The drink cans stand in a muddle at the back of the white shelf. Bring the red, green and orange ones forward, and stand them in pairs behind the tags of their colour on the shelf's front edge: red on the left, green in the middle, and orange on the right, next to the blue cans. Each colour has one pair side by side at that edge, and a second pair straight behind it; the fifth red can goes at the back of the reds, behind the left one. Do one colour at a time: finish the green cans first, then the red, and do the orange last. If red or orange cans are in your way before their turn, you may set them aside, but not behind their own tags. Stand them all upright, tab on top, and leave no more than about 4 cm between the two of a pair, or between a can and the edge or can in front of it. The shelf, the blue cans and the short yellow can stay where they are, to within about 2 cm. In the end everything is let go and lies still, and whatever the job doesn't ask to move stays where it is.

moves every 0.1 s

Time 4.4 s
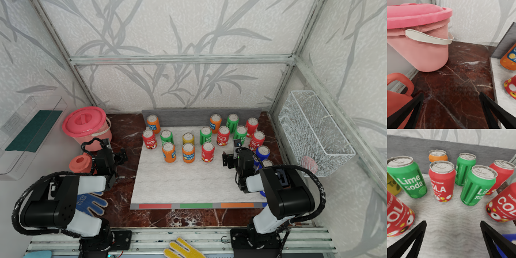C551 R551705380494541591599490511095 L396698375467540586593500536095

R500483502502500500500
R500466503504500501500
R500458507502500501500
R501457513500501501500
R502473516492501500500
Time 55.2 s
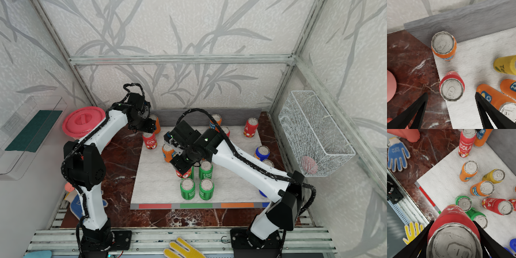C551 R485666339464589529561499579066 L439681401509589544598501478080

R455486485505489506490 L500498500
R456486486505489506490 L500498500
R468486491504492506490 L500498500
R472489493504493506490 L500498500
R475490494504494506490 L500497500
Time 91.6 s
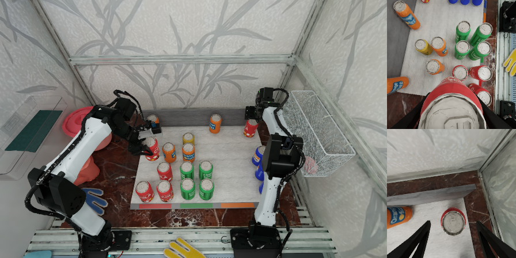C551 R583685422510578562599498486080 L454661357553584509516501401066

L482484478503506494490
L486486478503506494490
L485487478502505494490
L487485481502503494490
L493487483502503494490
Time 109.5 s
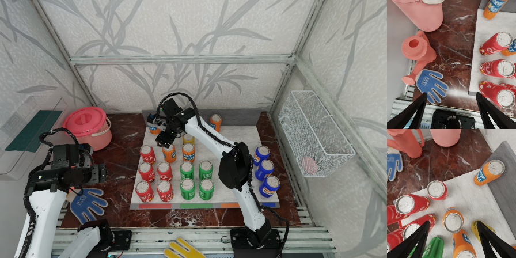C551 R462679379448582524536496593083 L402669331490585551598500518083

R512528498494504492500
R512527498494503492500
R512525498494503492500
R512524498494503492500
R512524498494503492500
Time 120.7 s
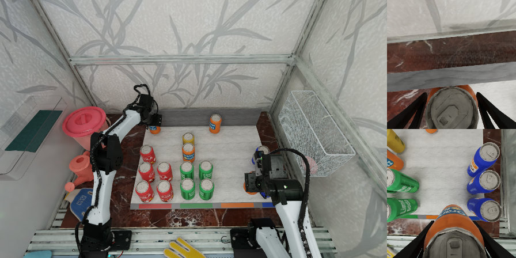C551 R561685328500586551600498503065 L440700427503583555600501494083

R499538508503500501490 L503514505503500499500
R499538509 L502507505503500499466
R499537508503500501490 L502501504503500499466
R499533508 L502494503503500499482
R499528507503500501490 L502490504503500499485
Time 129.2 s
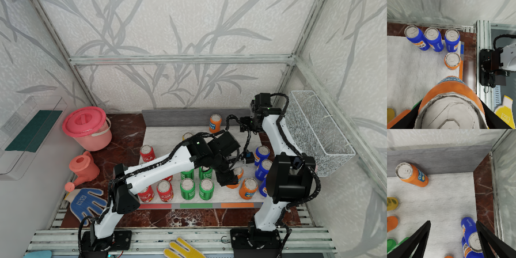C551 R569677393504586551600498495080 L539668329558581506512499401065

L500483500502500496490
L499486499501500497490
L499490500
L500495500
hold
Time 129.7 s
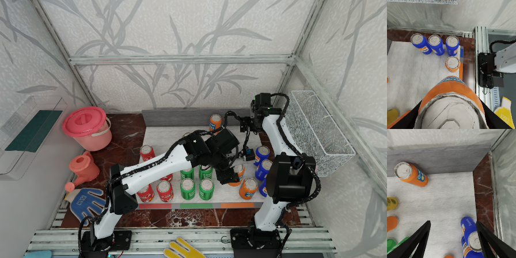C551 R569677393504586550600498495080 L539662329562578507512500401065

L499504500
L499505500
L499505500
L499505500
L499505500
L499505500
L499505500
L499505500
L501516500499500504490
L503526500499500506490
L504538501500499506490
L505550501500499507490
L504559502500499507490
L505552504501499503490
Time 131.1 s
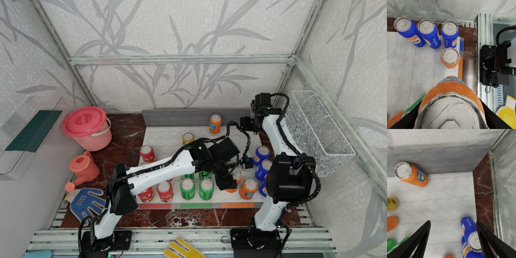C551 R569677393504586550600498495080 L538676327556583504511498401065

L508546506
L509543507503499498490
L509540507503499498490
L510537507504499497490
L509539507504499497490
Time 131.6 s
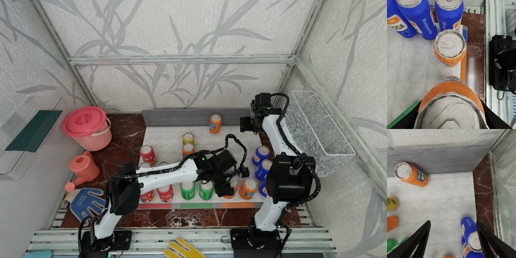C551 R569677393504586551600498495080 L539693328555583504511498401065

L507543506503499498490
L506537505
L506532505
L504527505502499502490
L499527503501499504490
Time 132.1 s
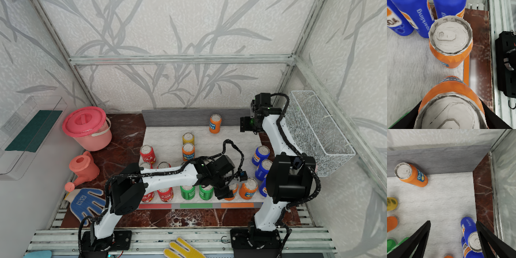C551 R569677393504586551600498495080 L540700328558581506511499401065

L496526502500499506516
L494525501499499507516
L494522501500499506513
L492522500499499507500
L491513500499499507500
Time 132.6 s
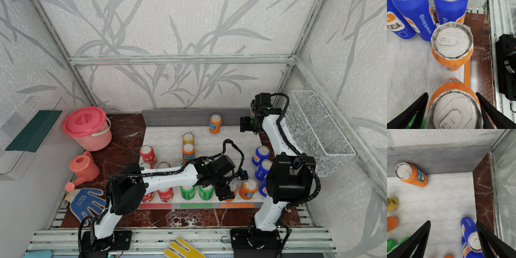C551 R569677393504586551600498495080 L541699329560580507511500401080

L490503499499499508500
L490488499499499507500
L491476500499499507500
L489477499499499507500
L485477499499498508500
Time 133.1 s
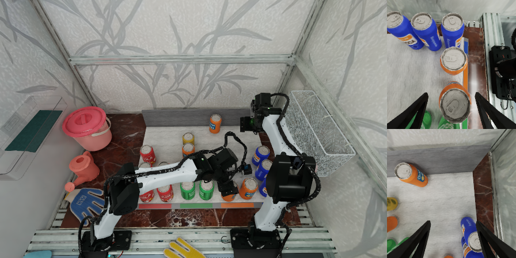C551 R569677393504586551600498495080 L543686330564577508511501401080

L481481499498497509500
L480480501497496509500
L482491501497496510500
L475497509497490509500
L467504519496484509500
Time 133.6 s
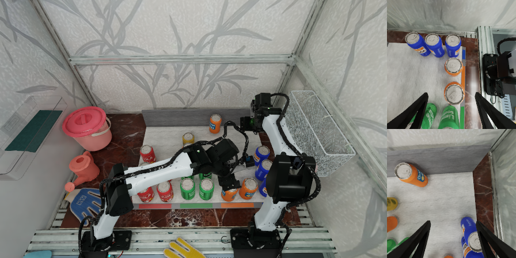C551 R569677393504586551600498495080 L542672330566575510513502401080

L459512529496479510500
L456518536496475510500
R494500506 L456524537495474511500
R488500511501499500500 L458527536495474510500
R479501519501498500500 L460527535495474509500
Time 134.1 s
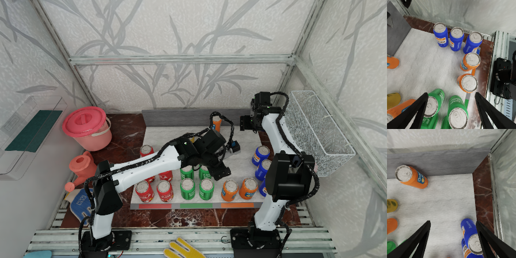C551 R569677395504586551600498495080 L530669341561576524538499407080

R470501523501497501500 L459526535495473509500
R465500527502497501500 L460524536496473508500
R466500527502498501500 L460524537496473508500
R468500526502498500500 L458525536495473509500
R468500526 L458525536495473509500
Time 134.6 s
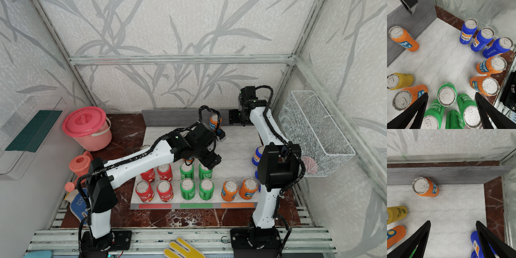C551 R556677407501584554600499500080 L519670354552577538562497422080

R468501525501498500500 L457524535495473509500
R468502523 L455524533495473509500
R469504521500498500500 L454523532495473510500
R469504521499498500500 L453522531495473510500
R468505520500498500500 L453520531494473509500
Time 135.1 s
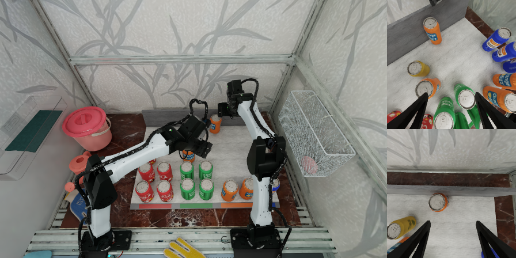C551 R544676420498581558600499504080 L508670367539578549582495442080

R469505520501498499500 L456518530495475509500
R478507511 L465518522495480509500
R482511507 L469527518495483509500
R486513506498500499500 L473536514494485510500
R487514506 L473540513493485511500
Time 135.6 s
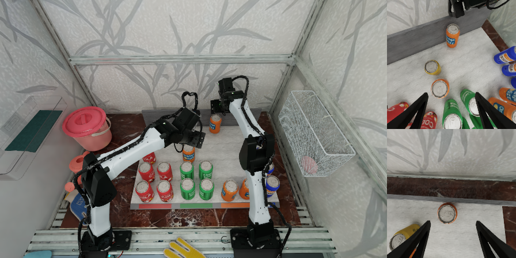C551 R537677427497580561600499507080 L501666374532576556590493458080

R486515505497499500500 L474542513493486511500
R489512502 L477542509493489511500
R491511499 L481546506493491512500
R493512496497500500500 L484548504493493512500
R493513496497500500500 L485550503493494512500
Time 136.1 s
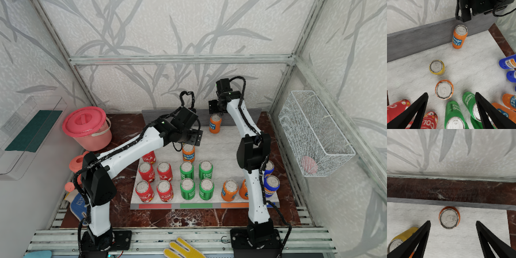C551 R535680429497580560600499507080 L497668377528576558593492465080

R493516496497500500500 L485551503493494512500
R492519497496499499500 L485551504493494511500
R493519497496499499500 L485548504493494511500
R493515497 L485545504493495511500
R493511497 L486542503494495511500
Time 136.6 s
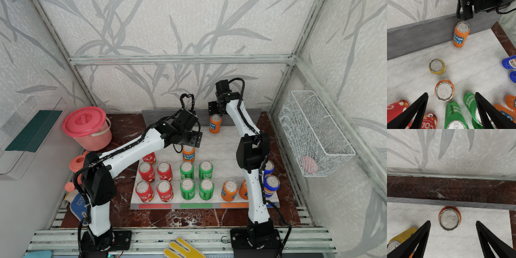C551 R534682429497581559600499507080 L497671378527576558594492466080

R493509497 L486541502494495511500
R493509497 L486542501493495512500
R493510497 L486540501493495512500
R494509497 L486536500493496511500
R497508498 L488526499495497508500
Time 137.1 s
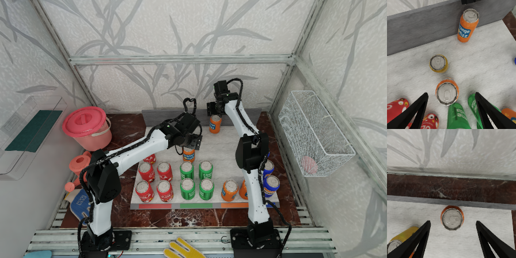C551 R532683429496581558600498508080 L495679378520581556595498469080

R500506499 L491512498497498504500
R502504499 L496502499
R502501499 L500498499
R502499500 L501498500
R501496501 L501497500
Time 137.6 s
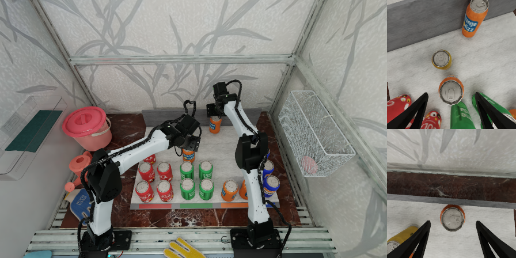C551 R532686428497582557600498508080 L493681378516582555596500471080

R501496501 L502497500
R501496501 L502497500
R501496501 L502497500
R501496501 L502497500
R501496501 L502497500
R501496501 L501497500
R501496501 L501498500
R499511501499500500500 L501497500
R498525501496500500500 L501498500
R498540503495500500500 L501498500
R498554503493500500500 L501498500
R498559502492499500500 L501498500
R498554501493499501500 L501498500
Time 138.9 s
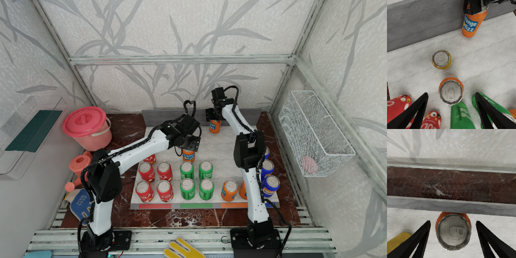C551 R532698429498585553600498508080 L493681378516582555596500471080

R498541501496499501500 L501498500
R498530500 L501498500
R499520501499499502470 L501498500
R499515500498499502470 L501498500
R499507499499499502483 L501498500
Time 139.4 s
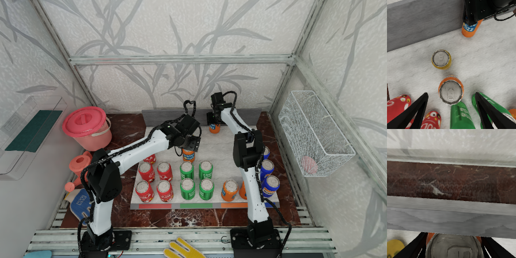C551 R532705430498586552600498508065 L493681378517582554596500471080

R498502500500499502485 L501498500
R498478501505500502485 L501498501
R498453502511500503485 L501498501
R501431493512500503490 L501498501
R504409484513501504490 L501498501
R504412489513501504490 L501498501
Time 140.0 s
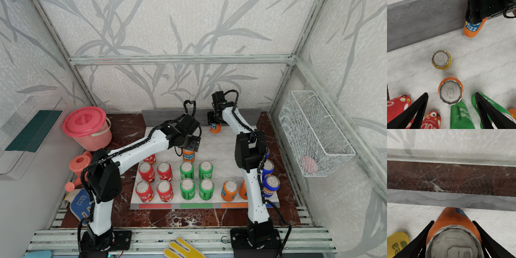C551 R533697426498585553600498507065 L494681378517582554596500471080

R502425495513501504490
R505444487511501503490
R509459475507502502490
R514461465506502502490
R516452466509503502490
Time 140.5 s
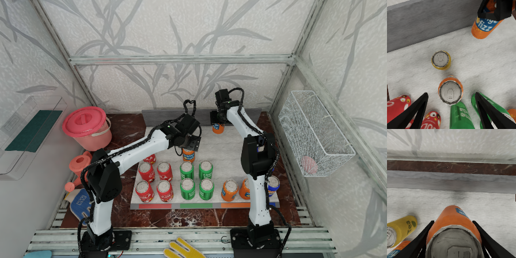C551 R536690415498586552600499506065 L494681378517582555596500471080

R516445470512503502490
R516446473513504503490
R516450473512504502490
R517456472511504502490
R517460470510504502490
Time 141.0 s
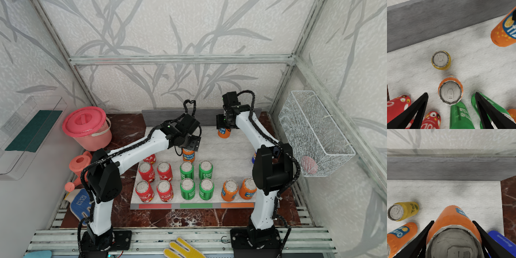C551 R541680401499585553600499503065 L494681378517582555596500471080

R518461469509504502490
R518462468509504501490
R518464466508504501490
R518467462506504501490
R518470461505504501490
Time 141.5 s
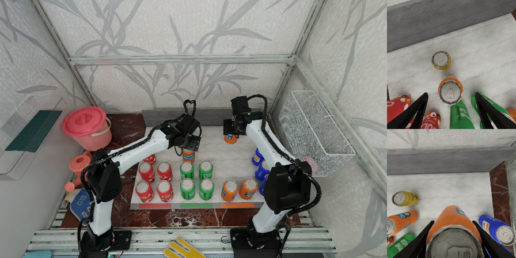C551 R547673387501584555600500499065 L494681378517582555596500471080

R518472461505504500490
R518474460504504500490
R518475459504504500490
R518476459503504500490
R518478458502503500490
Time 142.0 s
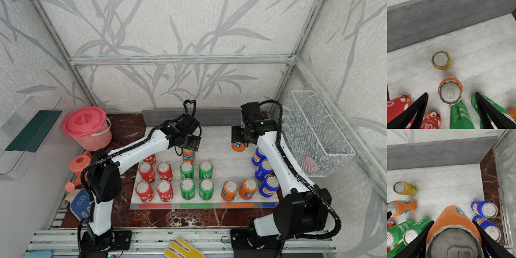C551 R554667371503584554600500494065 L494681378517582555596500471080

R517481458501503500490
R512486469
R510490472
R509492475501501500490
R509492475
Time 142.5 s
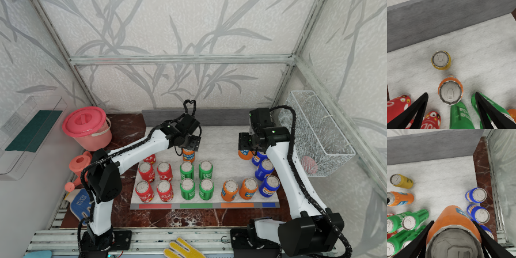C551 R559664359506585552600499490066 L494681378517582555596500471080

R507490480
R504496486502500500490
R503501491
R502505494501499500490
R502503495
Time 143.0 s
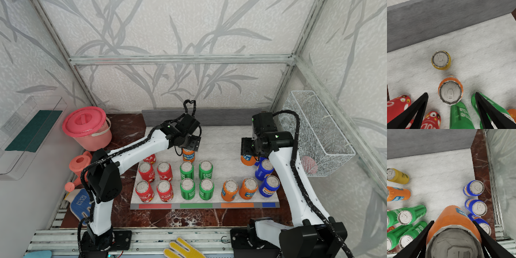C551 R561667354507587548599498488066 L494681378517582555596500471080

R502500496503499500490
R501499497503498500490
R501499498503498500490
R501497499504498500490
R500495500504498500490
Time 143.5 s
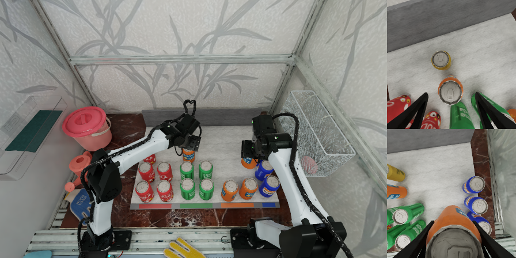C551 R561670353508589546599498488066 L494681378517582555596500471080

R499493501505498500490
R499491501506498500490
R499491501506498500490
R499491501506498500490
R499492502505498500490
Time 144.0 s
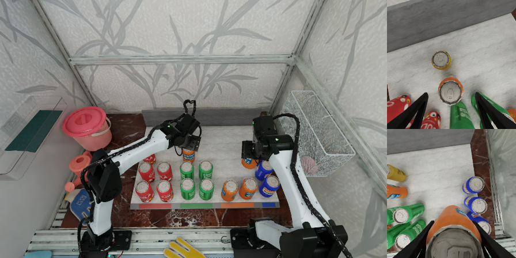C551 R561668352507587548599498488066 L494681378517582555596500471080

R499495503504499501490
R499498503
R499500502
hold
hold
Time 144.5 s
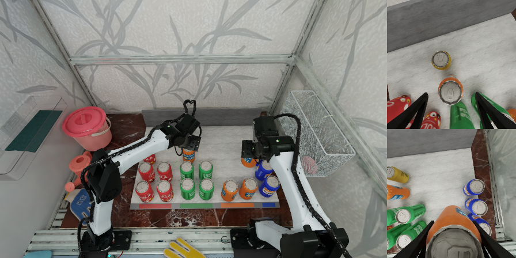C551 R561668353506586550599499489066 L494681378517582555596500471080

hold
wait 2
R501509501 L499511501
R501517502 L498522502
R501530503 L497537501500500501500
R501536505 L495548500498499503500
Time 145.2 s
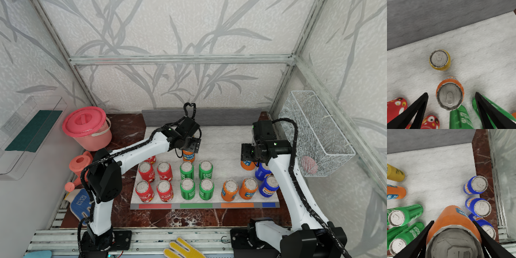C551 R561673352506587549599499489066 L494685378518581555596499471080

R500538506 L496549501
R500537507 L498548503
R499535509504499499490 L497543502
R499535509504499499490 L497536501
R499534510504500499490 L497524502500499501470
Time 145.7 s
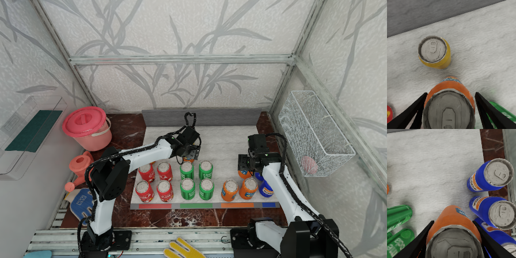C551 R562692351507588547599498489066 L494699378517582554596500471080

R499533509504500500490 L497516501500499501470
R500528510504500500490 L496513500499500501483
R500524510504500500490 L497511499499500501485
R500516509503500500490 L499496501501500499485
R500512508 L501481504504500497485
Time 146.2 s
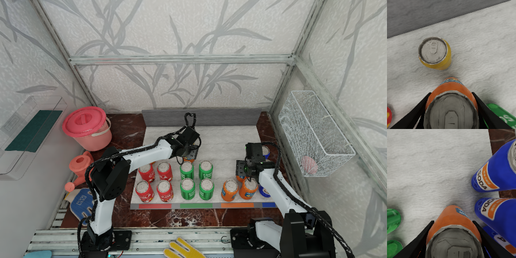C551 R562704352506587549599499489066 L494699379517582555596500471065

R500511506 L503467506506500495490
R499510505 L504463507507500495490
R499509501498499499490 L504449507507500494490
R500511497496499499490 L505435508507499494490
R500512493494499499490 L505423509508499493490
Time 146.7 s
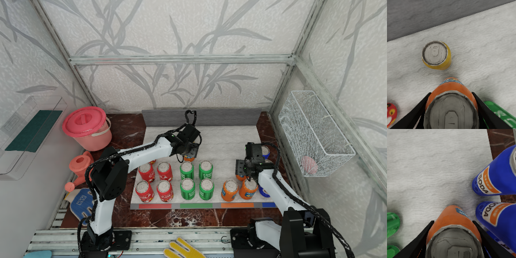C551 R562705354506585552599499489066 L494694379516582555596500471065

R500512493494500499490 L503432507508499493490
R500511492494500499516 L499435503507499495490
R500511492494500500516 L495438499504500497490
R500510491494500500513 L495439499504500498490
R500511489494500500500 L499436498505501497490
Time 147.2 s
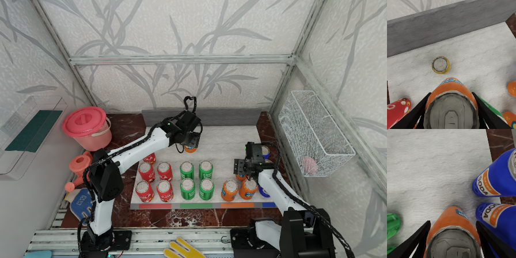C551 R562704355506585553599499489080 L496675381519579558596498471065

R500510489494500499500 L500438496504503498490
R500509489494500499500 L500445494504504499490
R500501489494500500500 L510449488505510498490
R500492489494500500500 L519458482505516499490
R500478489494500500500 L526471478505521500490
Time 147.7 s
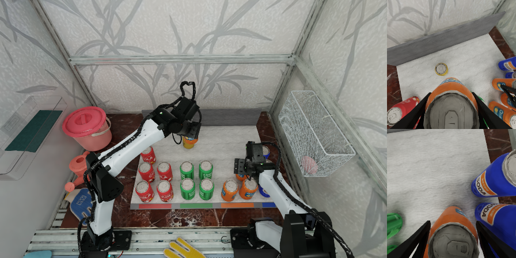C551 R562701355506584554599500489080 L497656378526576559593497463065

R500467491494500499500 L533476477506524499490
R500474490493500499500 L528484484506520498490
R501478492490500499500 L528486486507520497490
R503482494488500499500 L530486488508520496490
R503486496488499499500 L527486491508518495490
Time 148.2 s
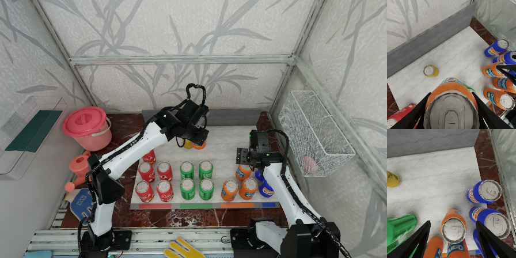C551 R562684359506581558599500489080 L506656370537577551581499442065

R505493507489499499500 L531486488508520494490
R506502514489498499500 L536486485508523493490
R507506523489498499500 L539486481508526492490
R506505527490497500500 L541485480508528492490
R506504529491497500500 L542486479508529492490
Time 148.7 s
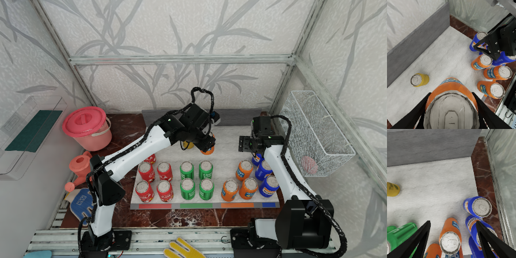C551 R565679371507582556599499489080 L516657363551576541563500422065

R506503529492497500500 L542487480508529492490
R506505529492497500500 L543491481506529492490
R505506527492497500500 L542492481506528492490
R502510516491497501500 L533487486505522491490
R501512512491497501500 L529485486505520491490
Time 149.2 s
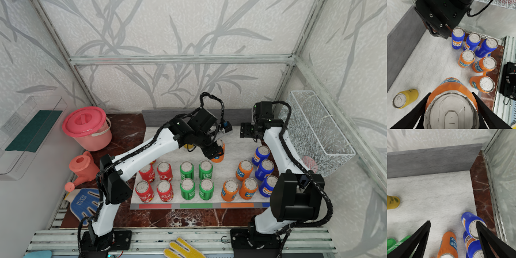C551 R568675385507581558600498491080 L526662357560576525538499408065

R501512509490497501500 L527483488505519491490
R502512511490498501500 L527484488504518491490
R501514508490498501500 L524487488503516492490
R500516503490498501500 L519491488502514493490
R499516500490498501500 L516493490502511494490
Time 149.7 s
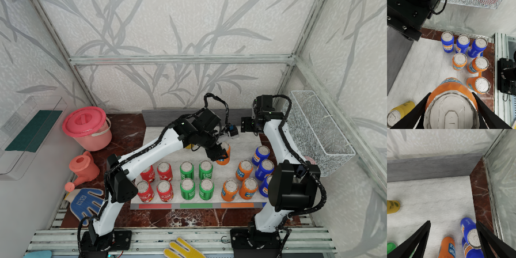C551 R570673391506582558600498492080 L531663354565574516525499403065

R500516499491499501500 L514492492502510493490
R500516499491499501500 L514493493502509493490
R499517499490499501500 L515494493502509493490
R499517501490499501500 L515497493502508494490
R499518499490499501500 L515498494502507494490
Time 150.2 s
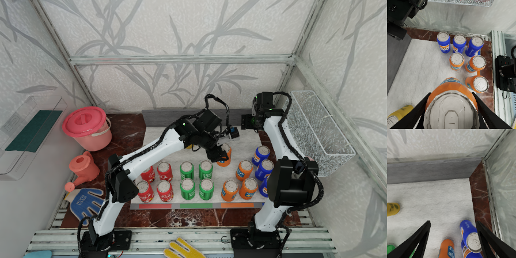C551 R570672395506582558600498493080 L532664353566574513519500402065

R498519495490499501500 L514497495501506494490
R498519492491499501500 L513494496501506493490
R498518492491499501500 L513492497501505493490
R498518493491499501500 L512490498502505493490
R498518493491499501500 L512491498502505493490
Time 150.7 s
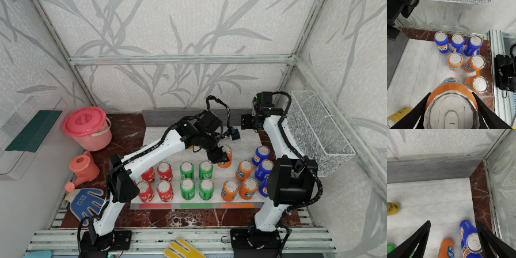C551 R570673395506582557600497493080 L533665352566574511517499402065

R498516493492499501500 L511491499502504493490
R499511495494500501500 L508493499501503495490
R499504497497500501500 L505495499501501497490
L502497499
L501498500
